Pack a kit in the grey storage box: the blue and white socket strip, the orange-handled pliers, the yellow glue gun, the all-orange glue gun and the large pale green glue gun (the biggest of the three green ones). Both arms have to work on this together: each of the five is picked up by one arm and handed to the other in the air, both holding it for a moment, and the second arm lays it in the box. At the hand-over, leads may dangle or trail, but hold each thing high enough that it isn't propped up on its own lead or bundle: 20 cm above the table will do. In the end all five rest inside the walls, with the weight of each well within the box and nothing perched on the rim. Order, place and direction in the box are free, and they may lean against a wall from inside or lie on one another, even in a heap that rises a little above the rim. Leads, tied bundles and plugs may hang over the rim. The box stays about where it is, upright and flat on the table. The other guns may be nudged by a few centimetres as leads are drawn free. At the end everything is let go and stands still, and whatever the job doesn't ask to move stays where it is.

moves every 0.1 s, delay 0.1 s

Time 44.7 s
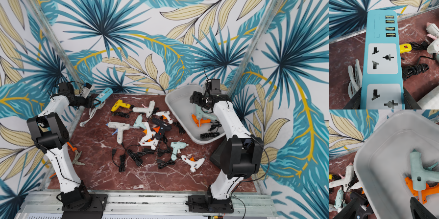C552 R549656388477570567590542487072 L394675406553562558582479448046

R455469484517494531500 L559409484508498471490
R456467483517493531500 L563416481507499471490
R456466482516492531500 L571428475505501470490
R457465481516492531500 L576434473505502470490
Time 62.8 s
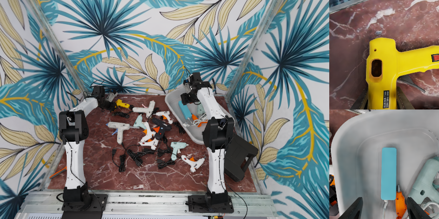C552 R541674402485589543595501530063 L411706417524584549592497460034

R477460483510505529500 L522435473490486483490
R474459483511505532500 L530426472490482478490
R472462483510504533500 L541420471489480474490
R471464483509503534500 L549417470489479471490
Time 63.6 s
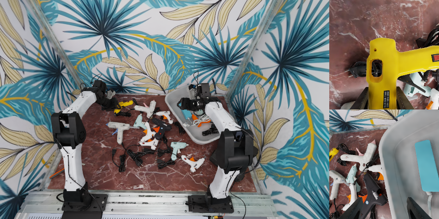C552 R529665386448567553585548522063 L427686396539588528591458504034

R472457481508500535500 L567435453480480471490
R472458478508499534500 L566440450478480471490
R472457476507498534500 L564440451476481471490
R472455475507497534500 L563438453476481472490
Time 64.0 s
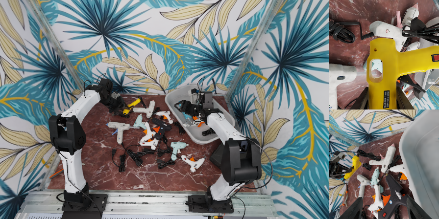C552 R523660379433548557567571520063 L447675383554582517576444533034

R469454476507495534500 L562434457475481472490
R467455476506494534500 L561432456474482472490
R465457482506494532500 L559428458473483472490
R465458486506494530500 L557427459472484473490
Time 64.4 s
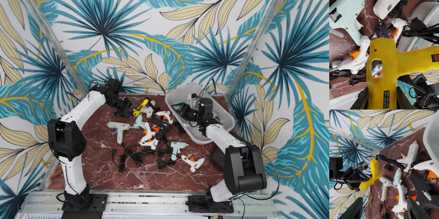C552 R515654372422525557543588521063 L466663370568573507555443561034

R467460493506494526500 L551429464474486474490
R470468499505494522500 L545430469477488476490
R478481502503496517500 L533438477484491480490
R483487503502497512500 L522445483490494483490
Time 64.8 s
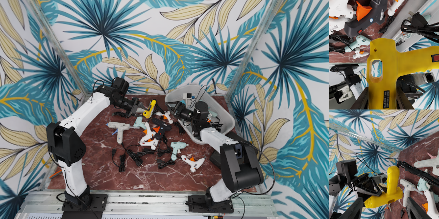C552 R506647371416505554521595525063 L481652360579561498535457583034

R489487501503498508500 L512454488496497487490
R493487500503499505500 L507460491501499489490
R496488499503499504500 L505463492504500491490
R496490499503499503500 L504464492506501492490
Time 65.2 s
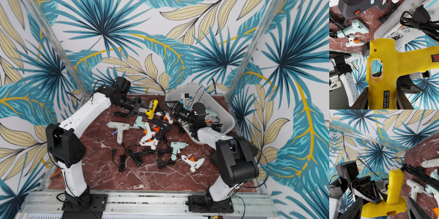C552 R503646372415499552514596525063 L484649359582557497528465590034

R496491500503499502500 L503464491507502492490
R496493500503499502500 L503464491507503492490
R496494500 L503468491507503493490
R497496500 L502477494505502495490
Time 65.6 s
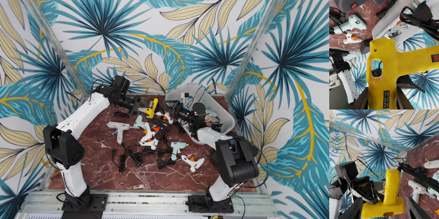C552 R503644371414497551512596526063 L485644358584553498526463589034

R499497500 L502488498503501497490
L501497501
L500502503
L500502503
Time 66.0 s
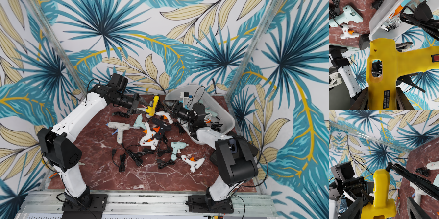C552 R502643371414495551511595528063 L485639356587550498526458587034

L500502503
L500502502
L500503502
L500503502
L500503502
L500503502
L500504502
L500504502
L500504502
R496499502 L500504501
R492497504 L500503501
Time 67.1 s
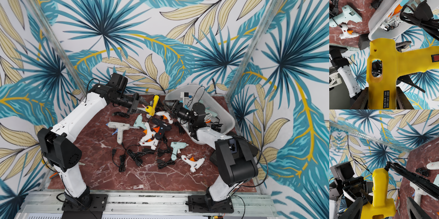C552 R502643371414495551511595528063 L485639357587550498526458587034

R482494509 L500503501
R474494513 L500503501
R471496516 L499502501
R473500517498503499500
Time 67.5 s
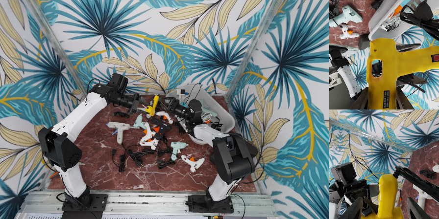C552 R496640374413494549510595530063 L485639357587550498526458587034

R481504514497503498500
R488505512498503498500
R495505508499503498500
R499504505499503499500
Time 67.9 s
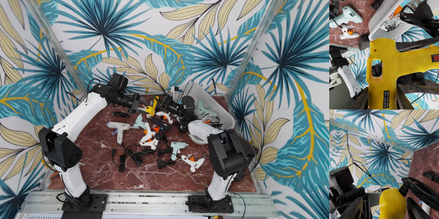C552 R489639378413495549510595528063 L485639357587550498526458587034

R500504502
R499503501
R499503501
R499503501
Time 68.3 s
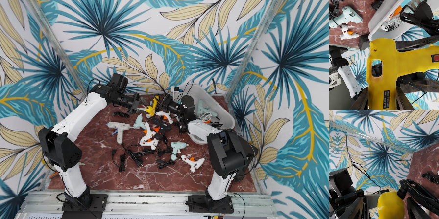C552 R489640379414495550511596528063 L485639357586550498526458587034

R499503500
R500503500
R500502500
R500502500
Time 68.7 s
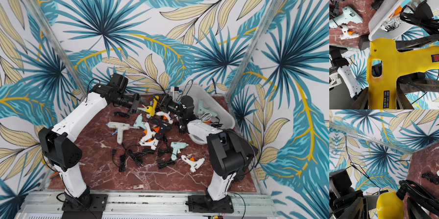C552 R489640379414496551511596527063 L485639357586550498526458587034

hold
hold
hold
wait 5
R500501499500500500460
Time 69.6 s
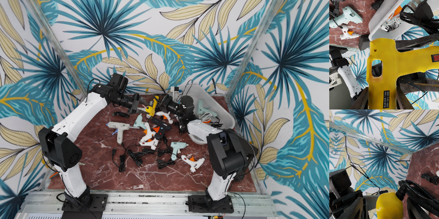C552 R489640379414496551512595527063 L485639357586550498526458587034

R500501499500500500460
R500501499500500500460
R499497498502499500468
R499497498502499500468
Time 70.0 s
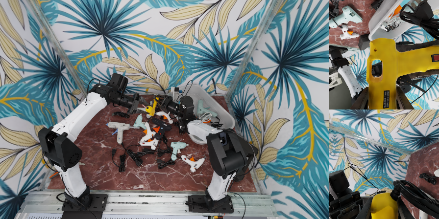C552 R489641380415497553512596526033 L485639357587550498526458587034

R499497498502499500468
R499497498
R499497498
R499497498
R499497498
R499497498
R500497498
R500497498
R499498498
R500498498
R500498498
R499498498
R499498499
R499498499
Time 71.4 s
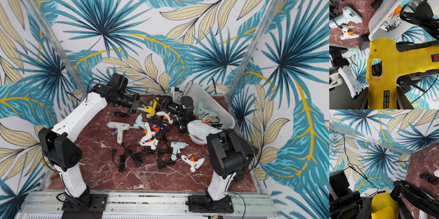C552 R489641379415497553512596526033 L485639357587550498526458587034

R499498499 L500501500500500500520
R499498499 L500501500500500500520
R499498499 L500501500500500500518
R502498502
R502498502497501502490
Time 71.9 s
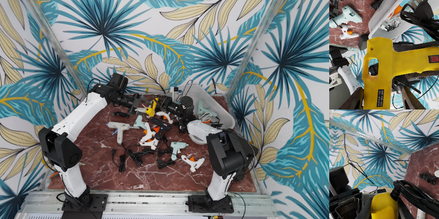C552 R489641378414496551514594530033 L485639357587550498526458587052

R502498502497501502490
R508499500496502501490 L494498500
R513499498496503501490 L488495500501499500500
R530501496493507497490 L473495496502497503500
R544498495491511494490 L457494493503496505500
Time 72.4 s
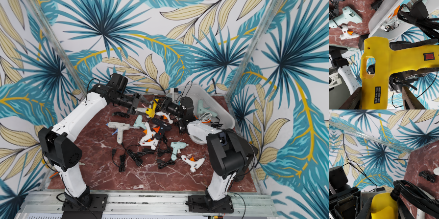C552 R489643378414498551514595527033 L484639357586550498526458587052

R562496498488516489490 L439498489506495511500
R571498502485520485490 L430504482508496516500
R576509505480523481490 L427517476507499521500
R576521507475525478490 L426527472506500525500
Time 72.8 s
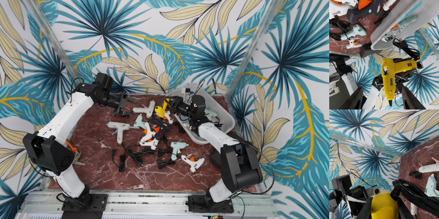C552 R506639376421510561524596516033 L466640357581558509523456587052

R576526508473525477490 L425533472505502528500
R578527506472525476490 L424535471504503529500
R579530502471523475490 L424533472504505530500
R578531499471522475490 L423532472504506530500
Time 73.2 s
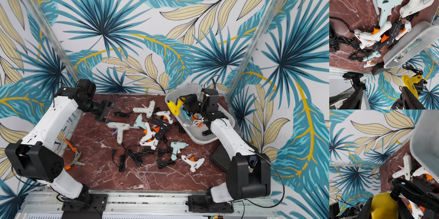C552 R529643380442538572542590487033 L442650352563576515531458585052

R577536498469521475490 L423532472503507530500
R577546497466521475490 L423531472502507530500
R578551494464520475490 L423530473501507530500
R579549491464520475490 L423530474501508530500
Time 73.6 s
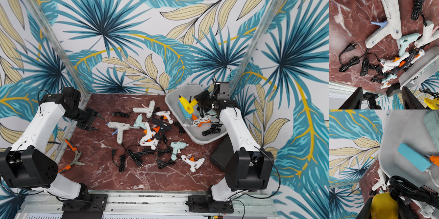C552 R550648383468564570553573458033 L417660346540590517542465584052

R580544488465519476490 L423529477501509530500
R580541486465518476490 L422528479500509531500
R571542481465517477490 L421527481500509531500
R562543475464516477490 L420526482499509531500
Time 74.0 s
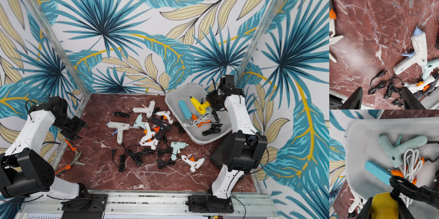C552 R572659387494585553555547431033 L394671339515598516552478583052

R535547464465513479490 L427522484499508529500
R515548456466512481490 L433518487499508527500
R495550452470510485490 L450510493500508521500
R484552454474508488490 L462504496500507517500
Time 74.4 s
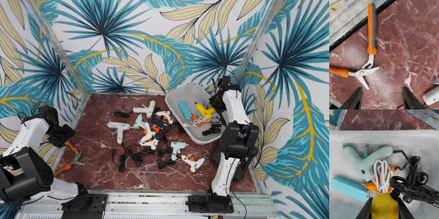C552 R581671383513595529552518416033 L373681333492599513558494581052

R489554461479507490490 L477498499501506511500
R500550470484507491490 L488497499500504507500
R510539481490507492490 L493496498500503505500
R513533486492506493490 L496496497499502503500
